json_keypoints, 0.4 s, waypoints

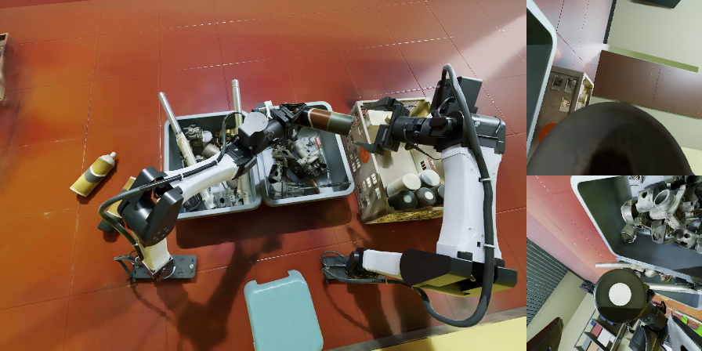R 347 -266 320, 51 57 -64, -85 22 -48, 87. L 419 -118 264, 61 -79 -4, 20 10 98, 56. Camera 6 4 818, 37 -2 -93, 1 -100 2
{"right": {"points": [285.0, -333.7, 397.2, 392.1, -277.5, 345.8, 301.3, -253.9, 294.1]}, "left": {"points": [345.9, -22.7, 268.9, 426.7, -113.6, 301.6, 411.7, -121.6, 227.1]}}

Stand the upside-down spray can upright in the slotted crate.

{"right": {"points": [290.7, -318.8, 378.1, 399.7, -263.7, 329.1, 309.3, -237.9, 276.0]}, "left": {"points": [345.4, -23.2, 268.6, 422.2, -116.2, 281.7, 415.2, -120.0, 246.8]}}
